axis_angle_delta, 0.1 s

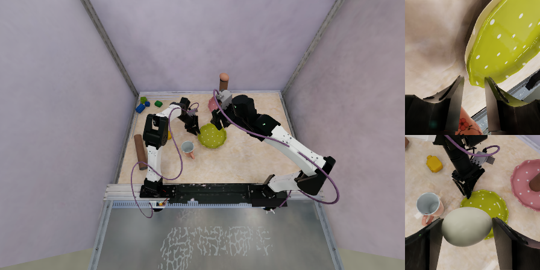R 281 -20 343, 63 64 -44, 71 -70 0, 58. L 371 90 45, -6 -56 -82, -7 -82 57, 25. Camera -167 25 965, 49 3 -87, 1 -100 -3

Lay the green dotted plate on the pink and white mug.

right gripper: 5.2
left position: 0.0 -0.5 -2.1; rotation: 0.38 0.92 0.11 1.3; gripper: 2.4
